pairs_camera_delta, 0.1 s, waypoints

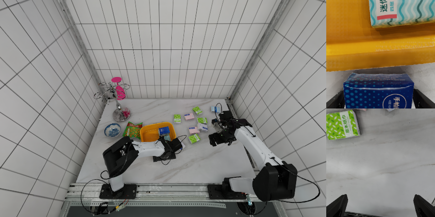R 338 201 807, 1 52 86, 97 -21 12, 93. L 3 316 876, -3 44 90, 99 -12 10, 93. Camera 890, -1 -65 -76

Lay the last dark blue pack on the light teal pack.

R: position x=+0 y=+0 z=+0 rotation rx=-0.2 ry=+0.5 rz=+0.0 | L: position x=+0 y=+2 z=+2 rotation rx=-0.2 ry=-0.3 rz=+0.3 grip=+1
